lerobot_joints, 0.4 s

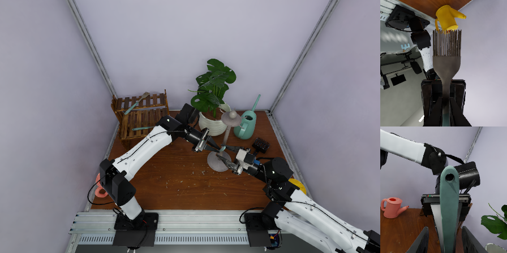R joints 40 40 30 24 -23 -17, 181 -64 367, 42 88 21, 80 -47 36, 42. L joints -39 96 98 -53 60 -107, 207 -56 332, -33 -86 -39, 79 -47 38, 9. Camera -116 52 883, 63 0 -78, 0 -100 0
{"right_j1.pos": 40.3, "right_j2.pos": 40.3, "right_j3.pos": 29.7, "right_j4.pos": 24.0, "right_j5.pos": -22.9, "right_j6.pos": -17.0, "right_grip.pos": 46, "left_j1.pos": -39.3, "left_j2.pos": 95.9, "left_j3.pos": 97.8, "left_j4.pos": -53.4, "left_j5.pos": 60.3, "left_j6.pos": -106.9, "left_grip.pos": 10}

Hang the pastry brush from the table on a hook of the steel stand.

{"right_j1.pos": 40.2, "right_j2.pos": 40.8, "right_j3.pos": 30.4, "right_j4.pos": 25.2, "right_j5.pos": -22.8, "right_j6.pos": -17.2, "right_grip.pos": 0, "left_j1.pos": -39.3, "left_j2.pos": 95.9, "left_j3.pos": 97.7, "left_j4.pos": -53.5, "left_j5.pos": 60.3, "left_j6.pos": -106.7, "left_grip.pos": 0}
